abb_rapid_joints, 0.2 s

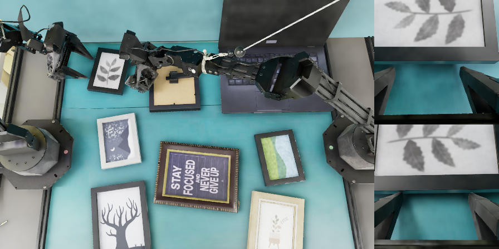R joints -24 62 -45 24 29 -31, 264 213 14, 12 71 -69, 98 -18 -1, 65. L joints 98 20 40 -54 62 147, 286 351 23, -12 -73 -68, -99 16 0, 65. Camera -161 32 830, 29 0 -96, -2 -100 0
T_ROB_R: MoveAbsJ [-23.7,62.1,-44.8,23.5,29.1,-30.5], vmax, fine, tool0;
T_ROB_R: g_MoveTo 64.6;
T_ROB_L: MoveAbsJ [97.5,19.9,39.7,-53.7,61.6,147.4], vmax, fine, tool0;
T_ROB_L: g_MoveTo 64.6;

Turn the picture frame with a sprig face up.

T_ROB_R: MoveAbsJ [-23.8,61.6,-43.8,23.7,29.3,-30.9], vmax, fine, tool0;
T_ROB_L: MoveAbsJ [98.0,20.3,39.7,-52.9,61.9,147.1], vmax, fine, tool0;
